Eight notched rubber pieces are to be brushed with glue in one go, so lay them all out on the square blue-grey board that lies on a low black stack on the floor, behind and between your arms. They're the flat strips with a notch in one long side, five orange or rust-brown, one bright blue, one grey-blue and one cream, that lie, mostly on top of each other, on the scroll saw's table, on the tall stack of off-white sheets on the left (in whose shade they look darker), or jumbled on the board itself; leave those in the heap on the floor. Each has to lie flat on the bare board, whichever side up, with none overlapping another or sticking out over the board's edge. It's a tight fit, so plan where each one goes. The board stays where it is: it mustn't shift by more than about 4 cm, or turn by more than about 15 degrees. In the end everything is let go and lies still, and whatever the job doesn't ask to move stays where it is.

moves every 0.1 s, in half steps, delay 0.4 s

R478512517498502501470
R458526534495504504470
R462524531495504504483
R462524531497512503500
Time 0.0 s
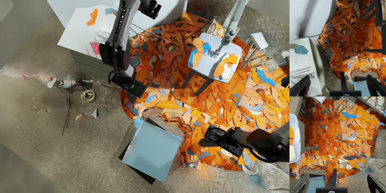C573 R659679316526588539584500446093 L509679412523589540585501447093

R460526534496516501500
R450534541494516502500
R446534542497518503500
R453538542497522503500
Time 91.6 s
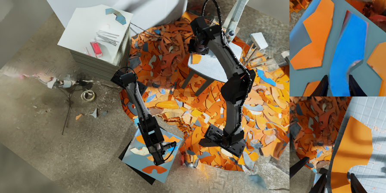C573 R574725383506597525598498482040 L538837258539591509521501402035

R501504497
R501504497
R502504499
R502504499
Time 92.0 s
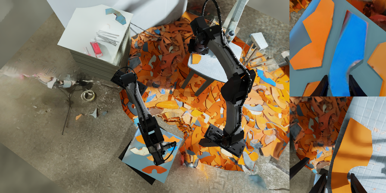C573 R574725383506596525598498482040 L538837258539591509521501402035

R501504497
R501504497
R501502497498500501460 L500500500498502501518
R501500497498500501460 L500500500498502501518
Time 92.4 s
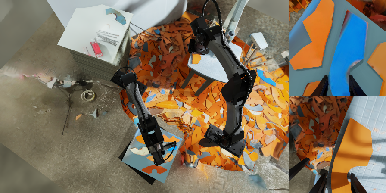C573 R574725383506596526598499482040 L538837258539591509521501402035

R501502496498500501477 L501500502500502500516
R501502496496500499477 L499500504
R501502496496500499477 L499498504
R501502496 L499500504
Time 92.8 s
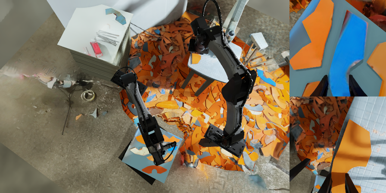C573 R574725384506596527598500481023 L538837258540591509521500402044

R501500496 L499498503
hold
hold
hold
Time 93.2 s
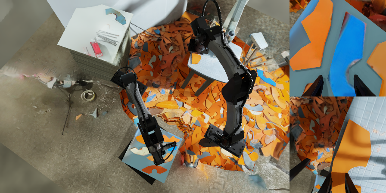C573 R574725384506596527598500481023 L538837258540591509520500402052

hold
hold
hold
L501498497
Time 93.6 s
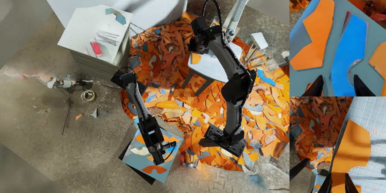C573 R574724384506596527598499481023 L538838259539591509520501402052

hold
hold
hold
L501498497
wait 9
R500496500 L506486486496500499506
R500492500 L511476475493500498506
R500478500 L512466471493500498500
R499466503 L511458469493500498500
R499448504 L505454484
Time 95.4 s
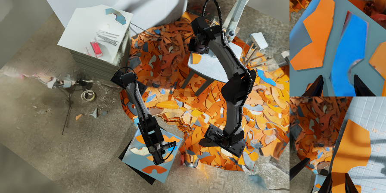C573 R574724383506596526598499481023 L538838259539591509520501402053

R500438506 L498454501
R499450490506502500490 L494464521499492503500
R501472470506502498490 L494472527494484502500
R502486447506502498490 L496472541488472502500
